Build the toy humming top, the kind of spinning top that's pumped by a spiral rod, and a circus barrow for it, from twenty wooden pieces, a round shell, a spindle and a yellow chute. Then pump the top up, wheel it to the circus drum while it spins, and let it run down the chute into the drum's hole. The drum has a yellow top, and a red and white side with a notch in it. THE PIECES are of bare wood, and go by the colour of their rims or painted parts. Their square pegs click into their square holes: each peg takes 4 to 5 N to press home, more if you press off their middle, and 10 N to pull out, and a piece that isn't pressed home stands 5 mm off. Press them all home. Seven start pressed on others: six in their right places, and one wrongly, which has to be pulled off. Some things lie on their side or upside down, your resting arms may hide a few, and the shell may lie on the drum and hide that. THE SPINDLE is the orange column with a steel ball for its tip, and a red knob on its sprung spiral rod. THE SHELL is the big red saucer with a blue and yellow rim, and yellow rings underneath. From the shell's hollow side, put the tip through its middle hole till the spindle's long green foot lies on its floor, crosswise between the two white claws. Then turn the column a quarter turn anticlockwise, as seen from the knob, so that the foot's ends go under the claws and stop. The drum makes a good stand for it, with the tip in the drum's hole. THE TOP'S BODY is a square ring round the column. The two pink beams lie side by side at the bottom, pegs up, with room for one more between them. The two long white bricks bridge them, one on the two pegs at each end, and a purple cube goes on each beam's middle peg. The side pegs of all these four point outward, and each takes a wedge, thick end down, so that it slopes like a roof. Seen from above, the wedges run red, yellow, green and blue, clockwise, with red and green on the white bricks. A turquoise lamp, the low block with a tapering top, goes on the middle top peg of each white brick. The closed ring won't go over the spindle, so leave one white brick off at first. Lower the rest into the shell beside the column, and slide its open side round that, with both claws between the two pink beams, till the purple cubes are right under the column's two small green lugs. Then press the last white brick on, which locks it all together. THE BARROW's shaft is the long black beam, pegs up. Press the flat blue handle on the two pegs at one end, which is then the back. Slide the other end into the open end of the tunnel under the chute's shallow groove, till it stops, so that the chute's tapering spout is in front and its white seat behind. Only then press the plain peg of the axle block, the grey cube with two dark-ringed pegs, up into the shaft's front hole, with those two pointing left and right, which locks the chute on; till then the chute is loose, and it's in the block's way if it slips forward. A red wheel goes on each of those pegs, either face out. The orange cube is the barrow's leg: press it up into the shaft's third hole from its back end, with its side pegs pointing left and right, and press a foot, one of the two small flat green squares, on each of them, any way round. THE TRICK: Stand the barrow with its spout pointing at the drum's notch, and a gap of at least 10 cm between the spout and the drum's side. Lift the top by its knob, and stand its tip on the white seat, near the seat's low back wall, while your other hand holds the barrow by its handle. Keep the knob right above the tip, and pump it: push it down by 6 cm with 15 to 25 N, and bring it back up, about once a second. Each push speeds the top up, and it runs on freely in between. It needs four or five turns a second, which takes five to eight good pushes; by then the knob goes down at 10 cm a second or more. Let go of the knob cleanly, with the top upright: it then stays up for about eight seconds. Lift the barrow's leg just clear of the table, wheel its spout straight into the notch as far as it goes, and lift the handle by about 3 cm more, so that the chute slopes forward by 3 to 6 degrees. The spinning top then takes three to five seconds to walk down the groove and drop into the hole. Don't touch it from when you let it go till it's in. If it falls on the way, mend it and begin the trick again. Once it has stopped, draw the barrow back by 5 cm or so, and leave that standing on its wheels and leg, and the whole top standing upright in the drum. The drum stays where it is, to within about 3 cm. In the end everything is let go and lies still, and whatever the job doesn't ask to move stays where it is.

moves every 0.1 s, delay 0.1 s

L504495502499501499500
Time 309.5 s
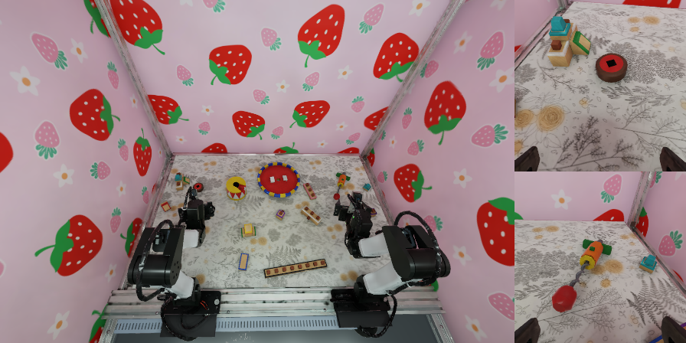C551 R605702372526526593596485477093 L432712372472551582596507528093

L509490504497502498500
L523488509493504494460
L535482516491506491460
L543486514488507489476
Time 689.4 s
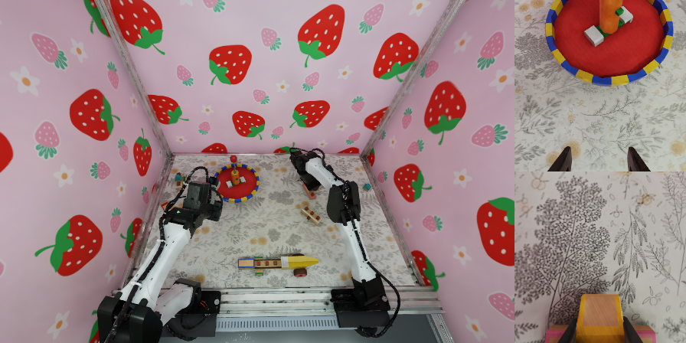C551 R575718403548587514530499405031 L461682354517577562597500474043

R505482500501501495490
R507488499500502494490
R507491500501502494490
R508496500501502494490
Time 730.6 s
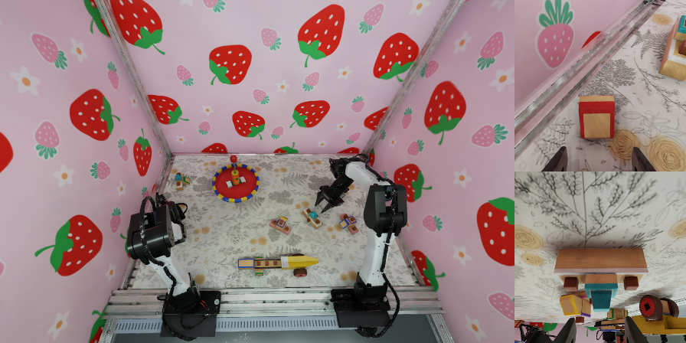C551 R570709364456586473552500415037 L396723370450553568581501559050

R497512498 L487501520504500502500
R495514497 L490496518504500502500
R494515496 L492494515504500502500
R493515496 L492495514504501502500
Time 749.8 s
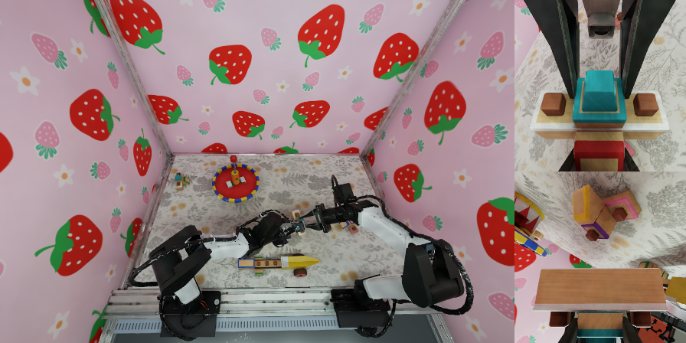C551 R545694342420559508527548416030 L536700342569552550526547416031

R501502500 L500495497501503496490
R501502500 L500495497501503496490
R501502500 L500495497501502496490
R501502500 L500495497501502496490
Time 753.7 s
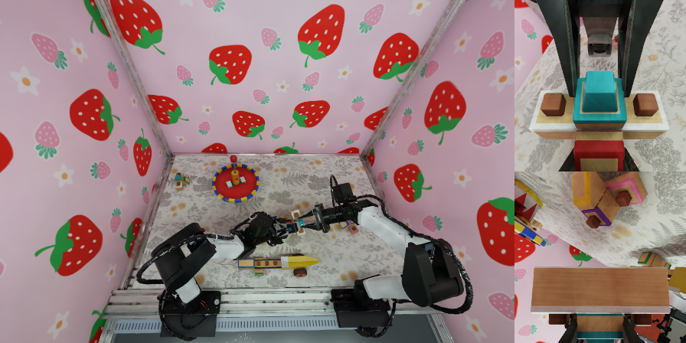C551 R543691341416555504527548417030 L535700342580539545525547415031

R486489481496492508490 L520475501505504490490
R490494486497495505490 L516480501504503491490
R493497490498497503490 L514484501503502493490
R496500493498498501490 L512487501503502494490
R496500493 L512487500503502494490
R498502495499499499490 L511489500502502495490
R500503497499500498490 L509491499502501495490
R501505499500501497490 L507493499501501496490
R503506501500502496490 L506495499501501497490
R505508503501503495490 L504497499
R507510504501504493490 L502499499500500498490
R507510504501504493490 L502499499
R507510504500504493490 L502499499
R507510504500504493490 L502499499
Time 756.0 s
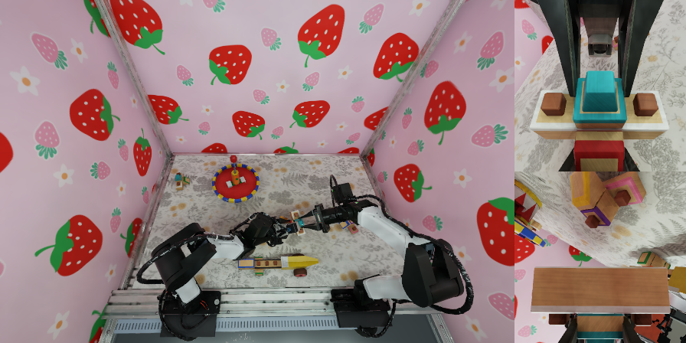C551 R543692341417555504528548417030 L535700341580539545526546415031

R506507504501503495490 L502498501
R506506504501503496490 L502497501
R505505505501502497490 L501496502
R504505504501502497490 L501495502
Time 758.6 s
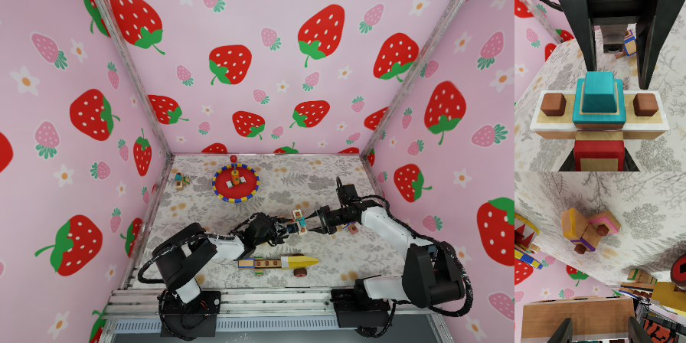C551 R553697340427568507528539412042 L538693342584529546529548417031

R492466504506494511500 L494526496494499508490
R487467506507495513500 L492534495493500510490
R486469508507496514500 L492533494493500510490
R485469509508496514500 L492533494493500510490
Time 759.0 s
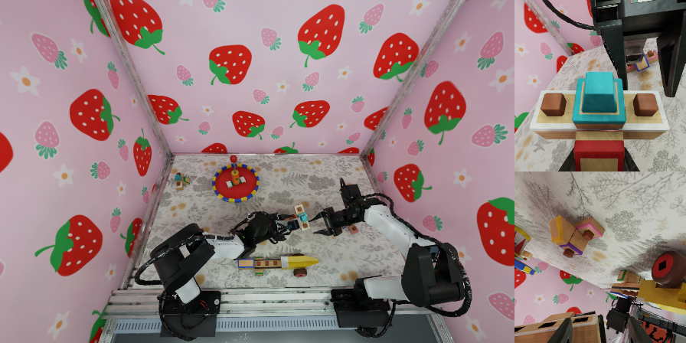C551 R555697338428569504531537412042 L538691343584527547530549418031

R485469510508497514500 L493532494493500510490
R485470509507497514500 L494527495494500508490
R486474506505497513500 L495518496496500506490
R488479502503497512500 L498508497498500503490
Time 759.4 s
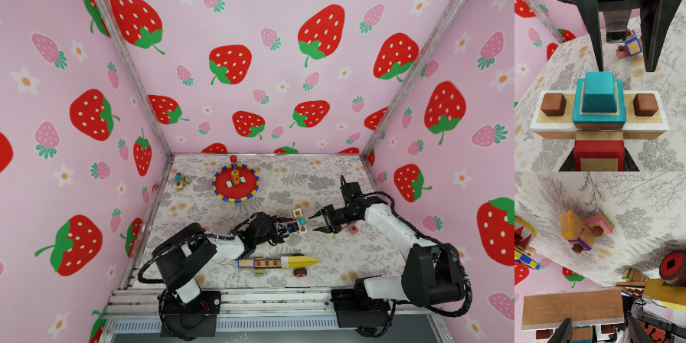C551 R554693341426567507531542414042 L536698342582536546527546416031

R490484499502497510500
R492489497501498508500 L501498500
R494493498500498506500 L501496500
R497496498500499504500 L501496500
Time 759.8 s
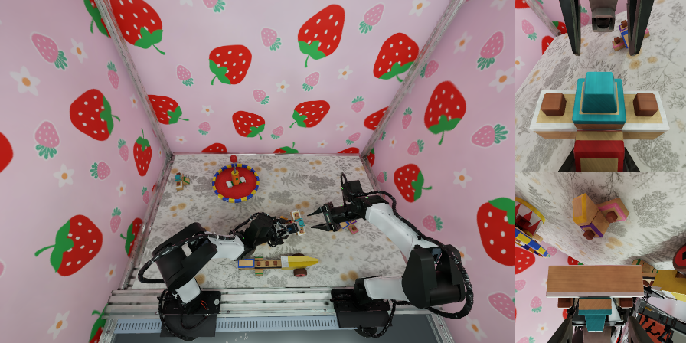C551 R552689341421561507529547417042 L536700341581538545526546415031

R499500498 L501496500
R500502499 L501496500
R500503499 L501496500
R501503499 L501496500
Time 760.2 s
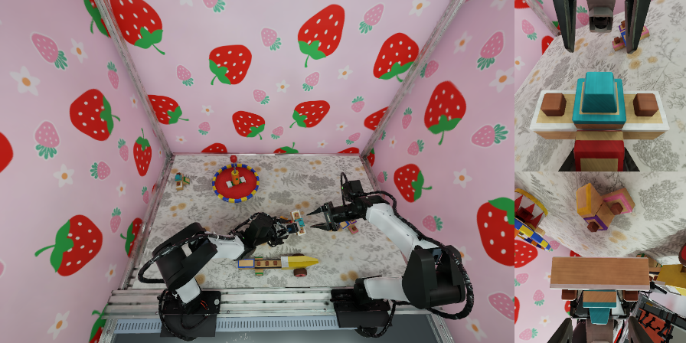C551 R551688341419559507528548417042 L536700341581538545526546415031

R501503498 L501497500
R501503498 L501497500
R501503498 L501497500
R501503498 L501497500
R501503499 L501497500
R501502499 L501497500
L501497500
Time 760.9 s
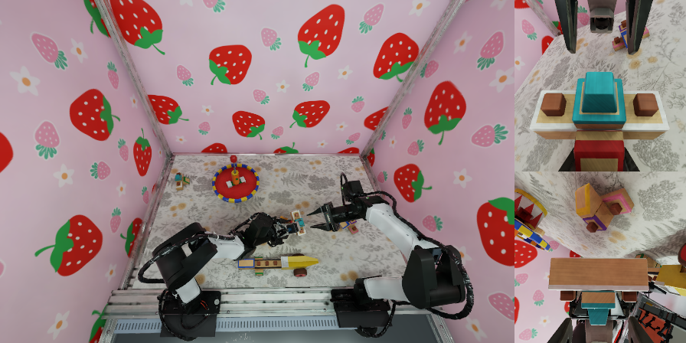C551 R551689341419559507528548417042 L536700341581538545526546415031

L501497500
R502502501503499497500 L501497501
R503502502507497494500 L501497501
R506502504513495491500 L500497501
R507501506518493488500 L501497500
R509500508521491486500 L501497500
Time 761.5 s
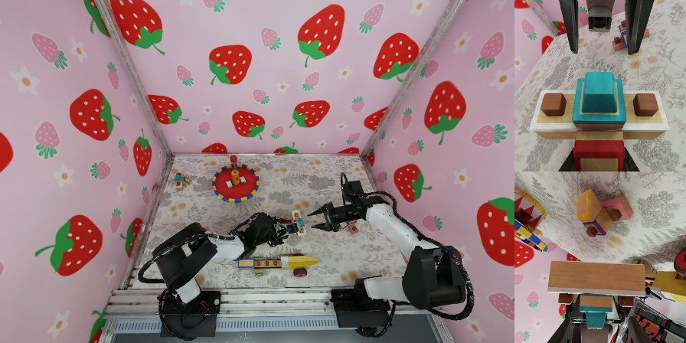C551 R553689341422562509533553422042 L536700341581538545526546415031

R510499510523490485500 L501497500
R510498511524489484500 L500498501
R510495512525489483500 L500498501
R510493513525488483500
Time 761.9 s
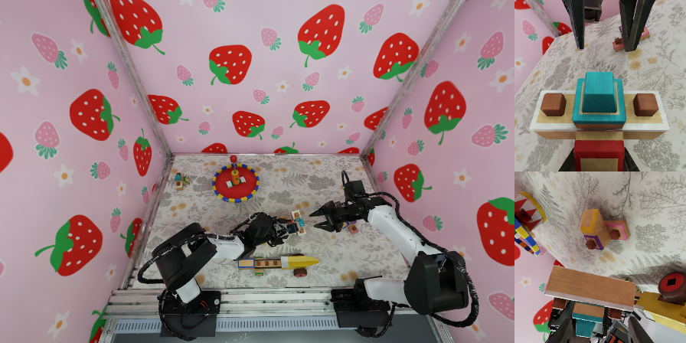C551 R556691343430570515548561437042 L536699341581538545526546415031

R511491515525488483500
R511490516525488482500
R512489515525488482500
R512488515525488481500
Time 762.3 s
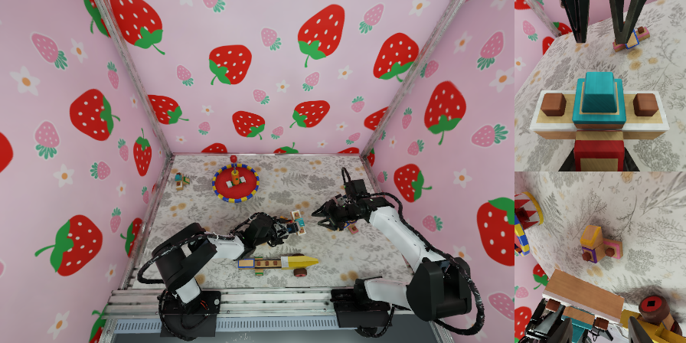C551 R559690345439576522564564456042 L536699341581538545526546415031

R513487516525488481500
R513486517525488481500 L504489508499500498490
R513485518524488481500 L508479515498499497490
R512484518523489482500 L512480529494497497490
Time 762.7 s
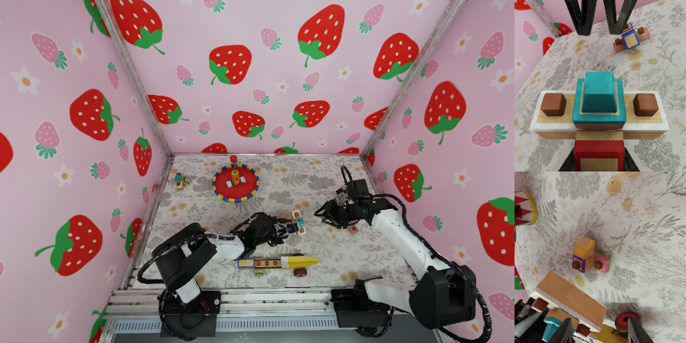C551 R563690346449581530578558476042 L537697343581537546527546415031

R511483518521490483500 L513489538489496497490
R510482518520491484500 L511504541484495499490
R507483516516494489500 L506522526483497502490
R506483516515494489500 L504536523481497504490
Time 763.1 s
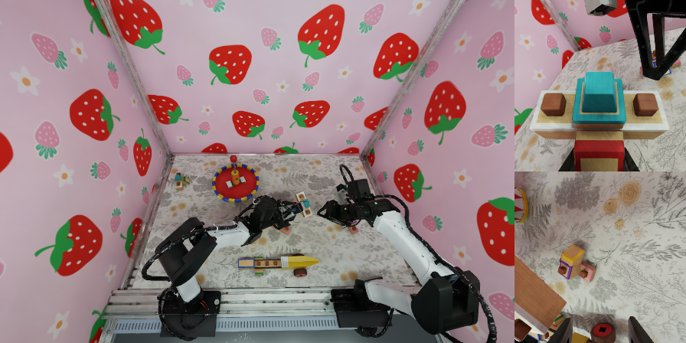C551 R565689348456583535586550490042 L541686355581531549535542416031

R507482516516494489500 L504539525480497503490
R508481517517493488500 L506537536480496501490
R506481516515495490500 L503531528483497501490
R506481516515495490500 L501532526483497500490
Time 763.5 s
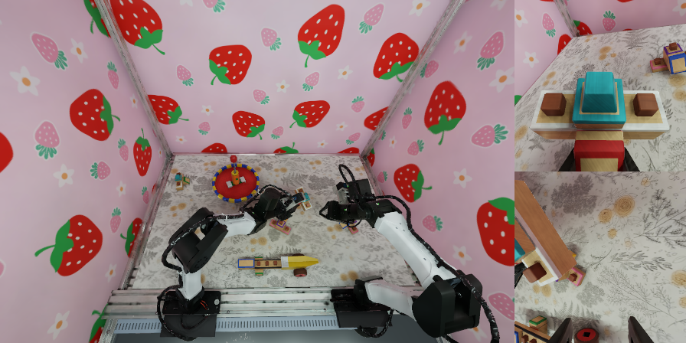C551 R568688349462584540591540501042 L543693367579537549539530413031

R506480516516495489500 L501535526482497500490
R507479517518494487500 L502539533481496499490
R506479516516495490500 L499537525483497500490
R507481516515495489500 L496540522483497500490
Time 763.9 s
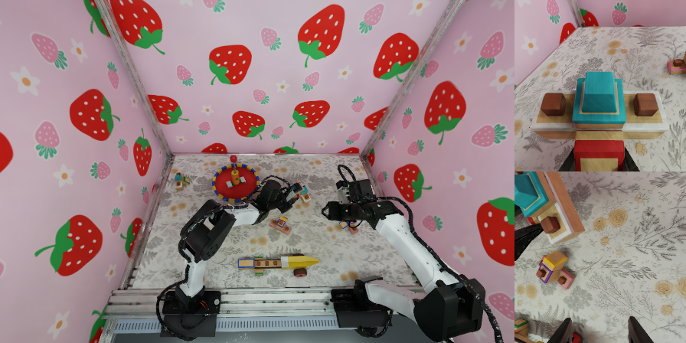C551 R570686350468583545595531511042 L544698377578540548544520412031

R508482516515495488500 L497542522483498499490
R509481516516495487500 L497546528483497499490
R507481515514496490500 L496542521485497500490
R507483515514496489500 L495544513486498500490
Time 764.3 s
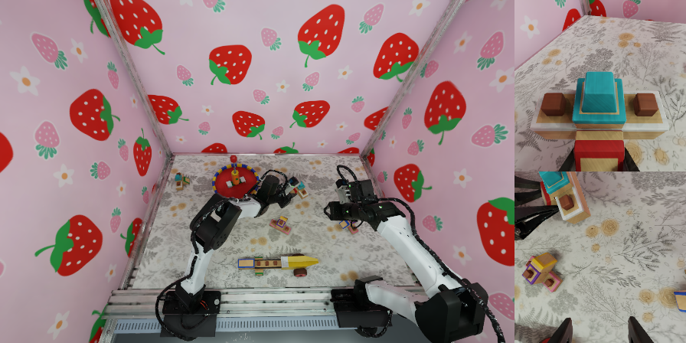C551 R572685351473582550596520518042 L543706386577543547548511413031

R507485515513496488500 L497542507488499500490
R507485514513496488500 L498542507489500500490
R506486513512497491500 L497537507491499500490
R505489512511498492500 L496531504492499500490
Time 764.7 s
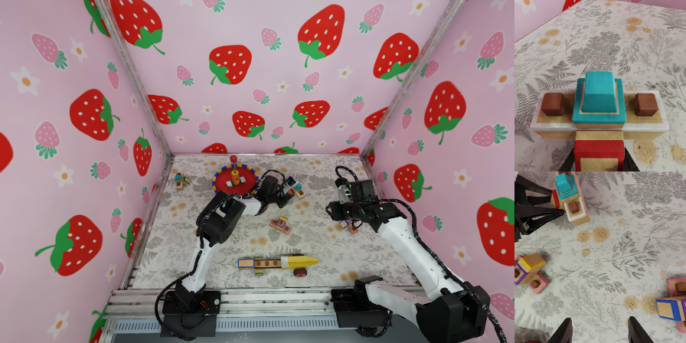C551 R574684352478582553597510524042 L543713388576546545549505413031

R504492511510499494500 L498526502494500500490
R504495510508499495500 L499523501495500500490
R503494510508500496500 L499524500496501500490
R502493510508500496500 L498524499495500500490
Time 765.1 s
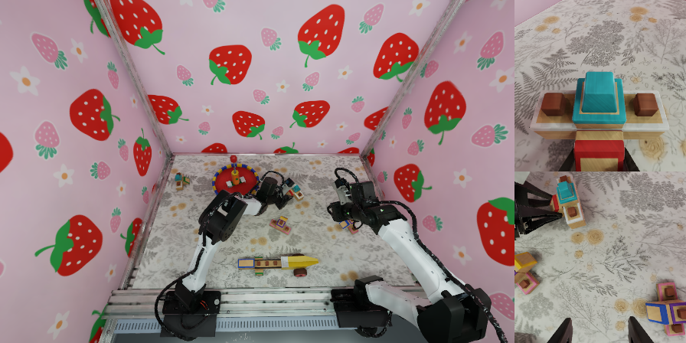C551 R575684353481581556596503528042 L542718389576548545550502413031

R502492510507501497500 L498525499496500500490
R501491510507501498500 L498525499496500500490
R500490509506501499500 L497526499496500500490
R499491509506501500500 L497525498495500501490
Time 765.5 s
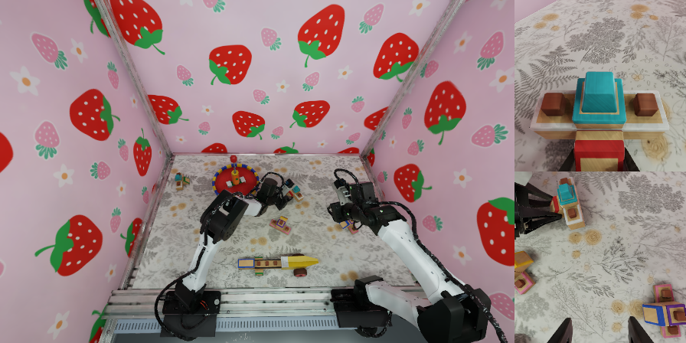C551 R576685353482580557596501528042 L543719389576547545550503413031

R499491509506501500500 L497522498495500501490
R499492508505501500500 L497519498495500501490
R500494505504501500500 L497519498495500501490
R500496503 L497519498495500501490
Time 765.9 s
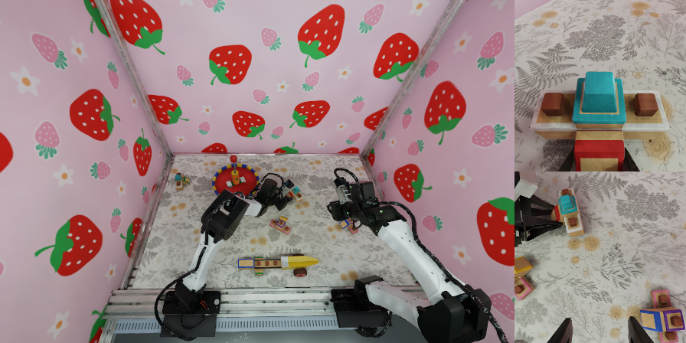C551 R576683355483578560596500528042 L543721389576548545550502413031

R500497501 L497517498496500501490
L498510499
L499503500
hold
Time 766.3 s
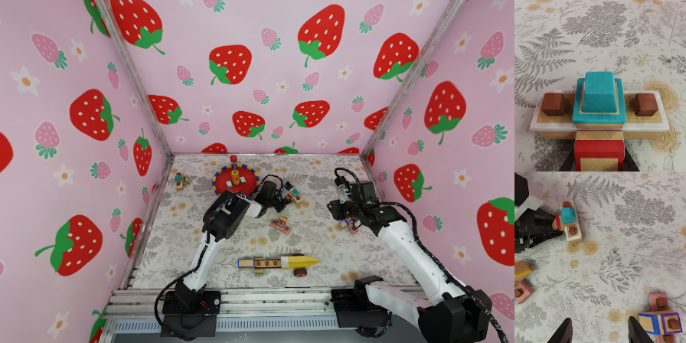C551 R576682355483577561596499528042 L542725388575550543550500413031

hold
L500500500500501500514
L500500500500500500514
L500500500500500500513
hold
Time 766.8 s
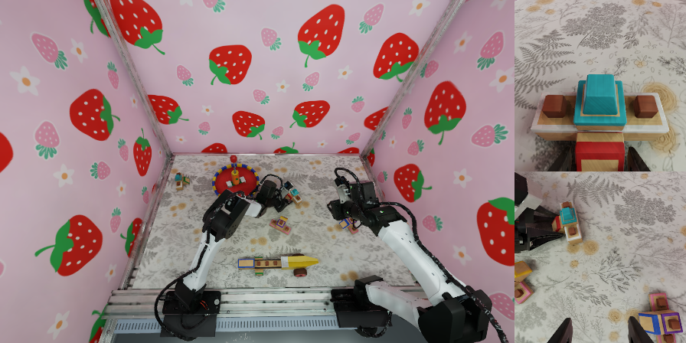C551 R576682355483577561596499528042 L542725389576549543549499413044

L499502499
L499502499
L499502499
L499502499
R502493505498499499500 L490496494
R503484511496498498500 L481490489
R496483524492495497508 L480479485
R489488534489493496508 L485464485
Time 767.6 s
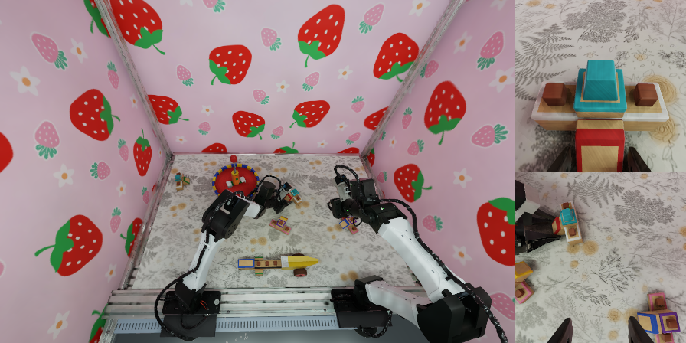C551 R576678359483578560596499528045 L538726387575550543550498414044

R486499531488492496500 L492459488
R482510526487492496500 L494455489500500500500
R479514524487491496500 L492457489
R474515527487491496500 L490458488496498503500
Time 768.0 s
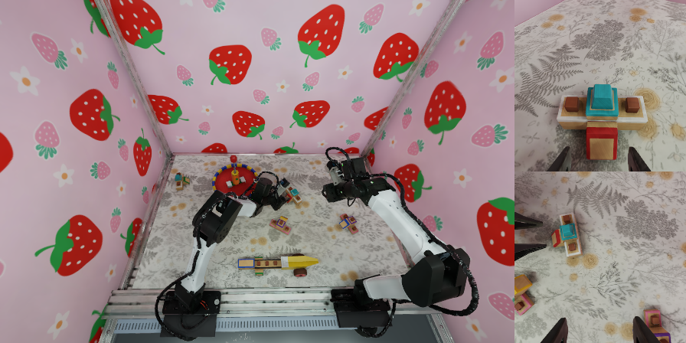C551 R572678369484584551594498533050 L537713386576547545551500414044

R474521527487491495500 L482460491494496504500
R474525523488492495500 L474461495494493505500
R475528521488492495500 L468461500494490505500
R485520512491494496500 L475471501495491504500
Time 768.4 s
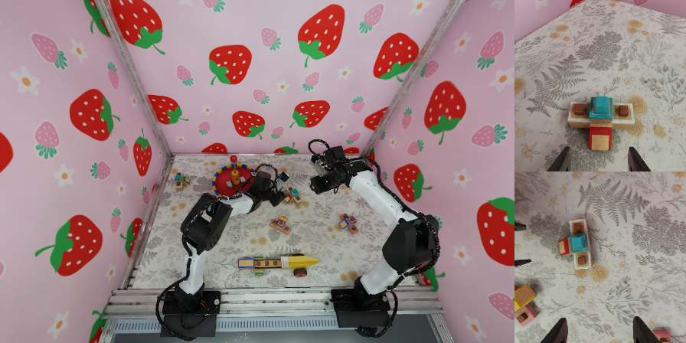C551 R561685380483591539591499541050 L532701385573551546554498416044

R486522512492495496500 L474470500495491504500
R485526511491494496500 L472469496495491504500
R479532517490493495500 L465463495494489505500
R485529511491495495500 L472466497497491503500
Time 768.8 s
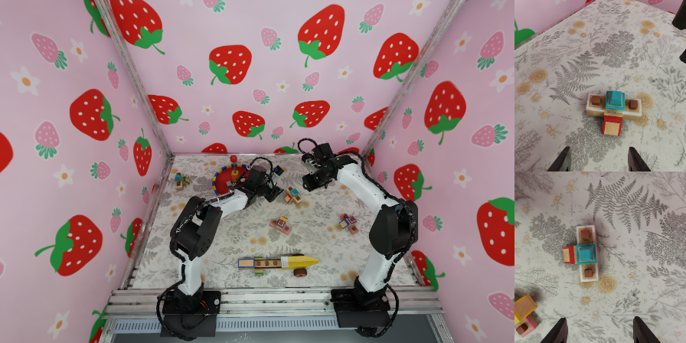C551 R555691386484593533589499545050 L524694385567555549561496421044

R488530506492495495500 L471466495497491503500
R491529504493496496500 L468471491495491504500
R487532509493495496500 L462470488494489505500
R490527507494496496500 L470472490496491504500
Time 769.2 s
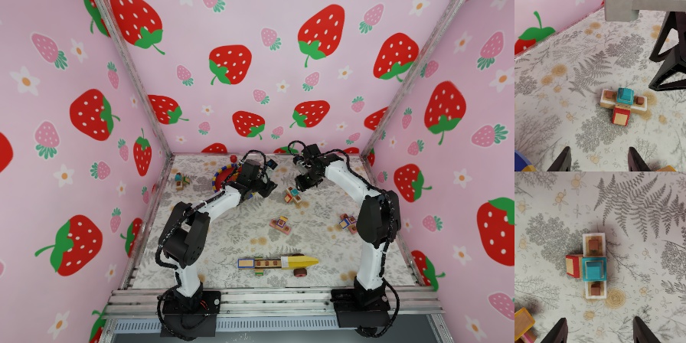C551 R551699389486595527587500548050 L516685385562558553567495426044

R494524504495497497500 L470471488496491504500
R498519502496498497500 L467474485495490504500
R498519504497498498500 L459474481494488505500
R498518503497498498500 L467478485496490504500
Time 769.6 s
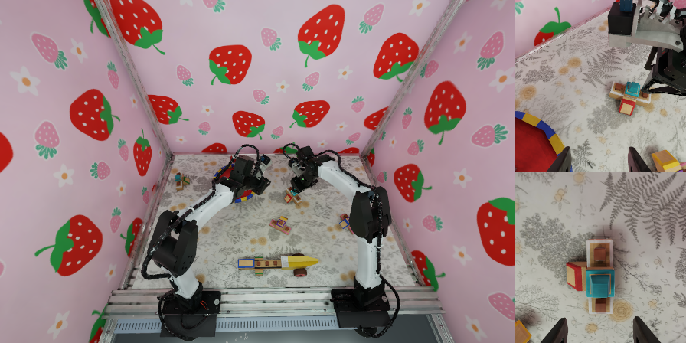C551 R549704390487596524587500550050 L509679383557560556572495431044

R499514502498498498500 L467479482496490504500
R499509501498498499500 L465482479494489505500
R500507500 L458482475493487506500
R500507500498498498500 L466483479495490505500
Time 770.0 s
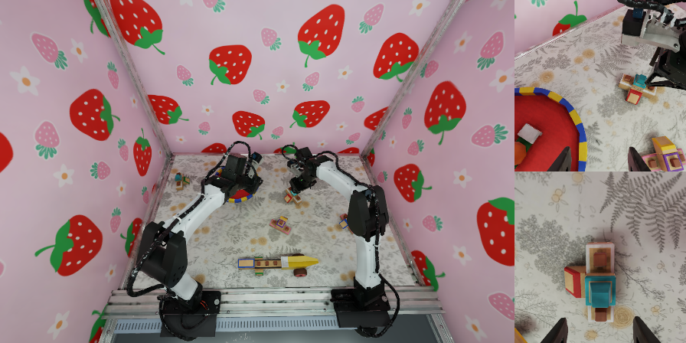C551 R548706391487596524587500550050 L499672378549565559579494439044

R501508499498498498500 L465484477496489504500
R501507499498498499500 L463489475495488505500
R501505498 L456490470493486506500
R501503499 L465495475494489505500
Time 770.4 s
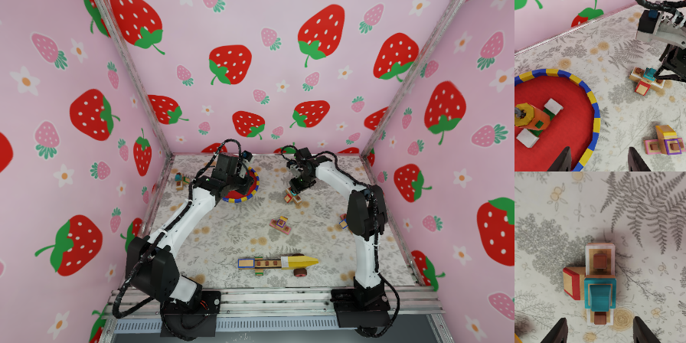C551 R548708391487597523586499551050 L491667374543566562584495447044

L464501472493488506500
L462506469492487506500
L456508464490485507500
L464508469492488506500
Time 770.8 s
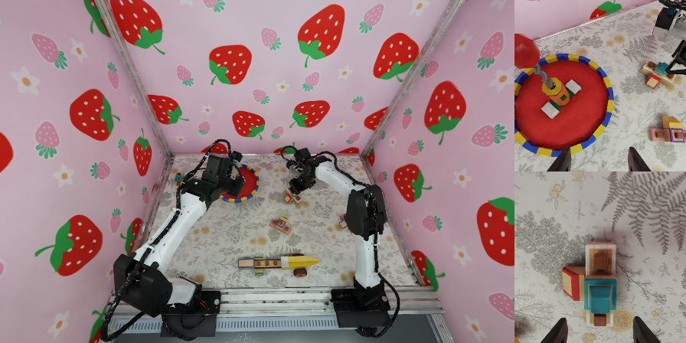C551 R548708391488597522585499552050 L480663368533569564591496458044

L465515469492488506500
L464524467491488507500
L459528463490486507500
L465530470492489506500
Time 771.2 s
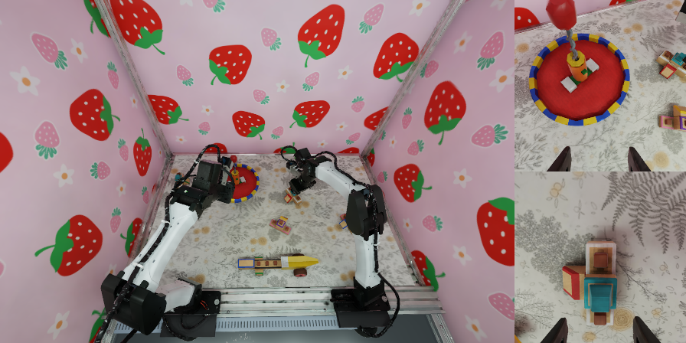C551 R548708390488597522585499552050 L471666361524573564595498468044

L473532478494493505500
L480535485495496504500
L485530490496498503500
L489521493
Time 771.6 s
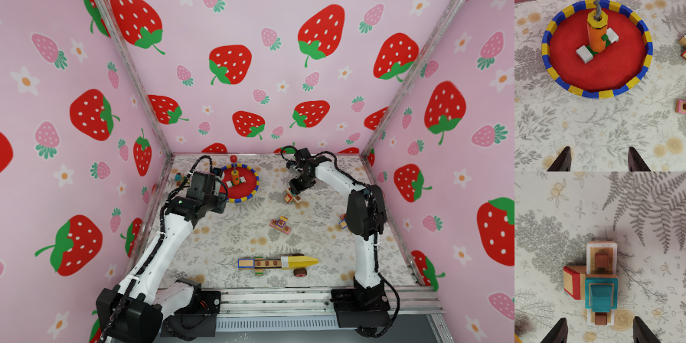C551 R548708390487597522585500552050 L465674356518577561596498474044

L493510495
L495508495
L495509495
L494511494
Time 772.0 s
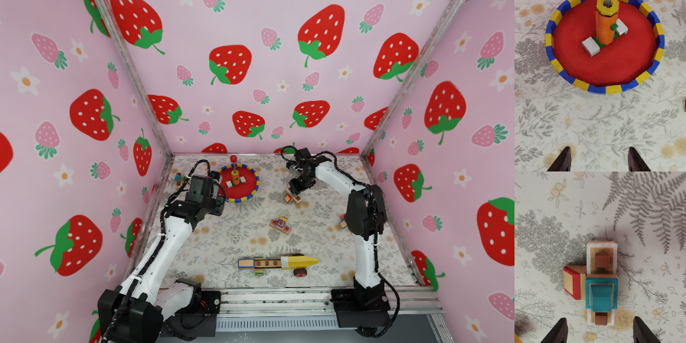C551 R548708390487597522585500552050 L463677356517577562597498476044

L493512492
L494511492
L494511493
L496509493
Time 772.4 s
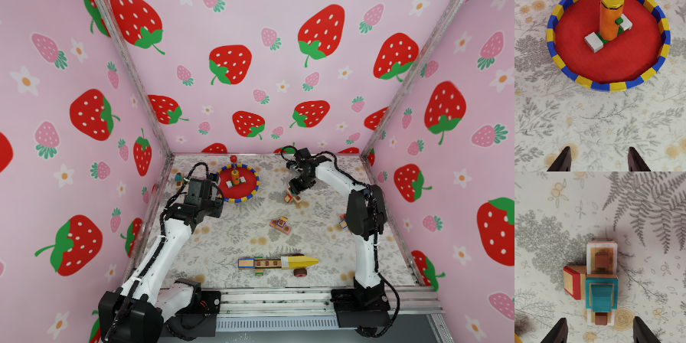C551 R548708390487597522585500552050 L461680355517577562597498476044

L497507494
L498504494
L498504494
L498504494
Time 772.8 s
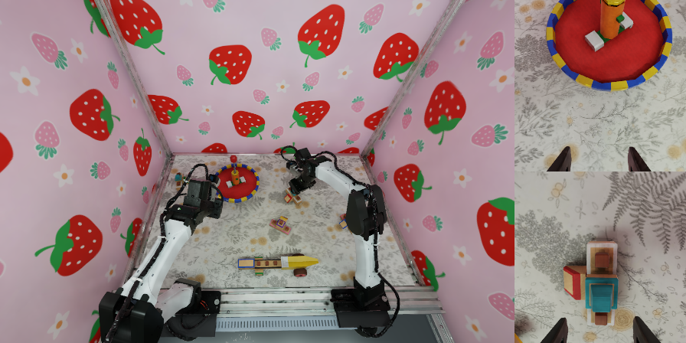C551 R548708390487597522585500552050 L461680355517577562597498475044

L498504494
L498504494
L498504496
L498503497
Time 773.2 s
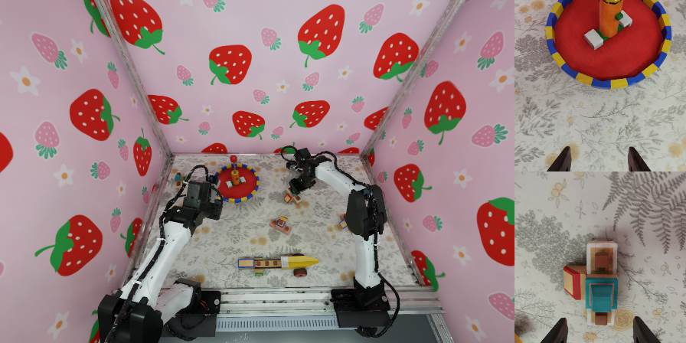C551 R548708390487597522585500552050 L461681354517576562597499474044

L499502498
L499502499
L500502499
L500502499
L500501499
L500501499
L500502498
hold
R500508501501501500500
R500514503501502501500
R500515503
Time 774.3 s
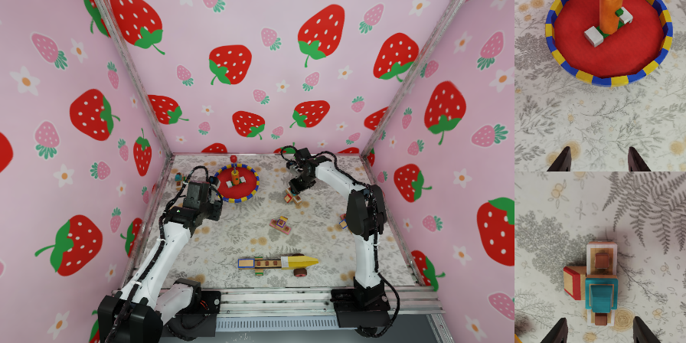C551 R548709391487596523585499552050 L461681354517577562597500474044

R500519502
R499519502
R499519501
R499519500
